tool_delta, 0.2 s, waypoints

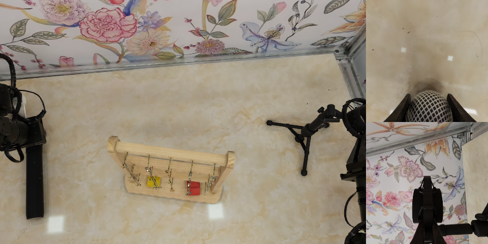R 394 594 216, 10 -2 100, -21 98 4, 9. L -411 735 275, -9 95 29, 96 1 27, 51. Camera 766, -1 92 39, 100 1 0

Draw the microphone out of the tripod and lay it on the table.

R496503498500498501491 L476498515500489498489
